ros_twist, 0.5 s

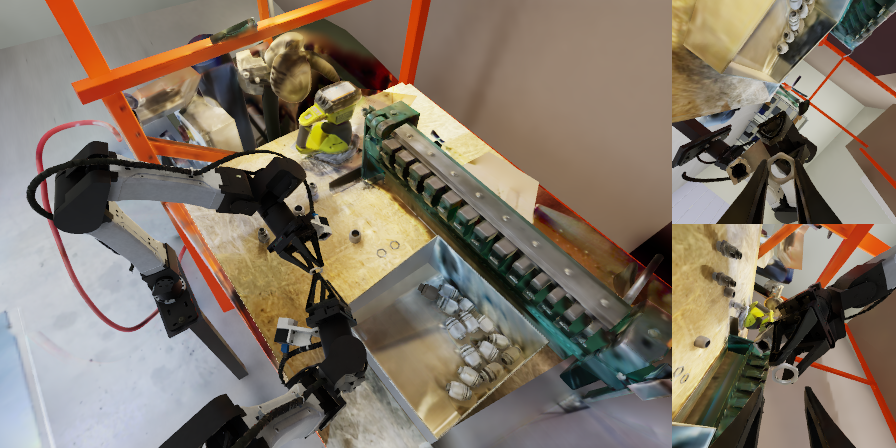R 283 -21 205, 29 96 0, -36 11 92, 39. L 289 19 204, 13 -95 -30, 59 -17 79, 26. Camera 137 -301 875, 30 47 -83, 85 -52 1

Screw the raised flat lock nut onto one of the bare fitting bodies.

right_twist: {linear: {x: 0.000, y: 0.000, z: 0.000}, angular: {x: 0.00, y: 0.00, z: 0.00}}
right_gripper: {position: 0.038}
left_twist: {linear: {x: 0.000, y: -0.022, z: 0.000}, angular: {x: 0.00, y: -0.01, z: 0.00}}
left_gripper: {position: 0.000}
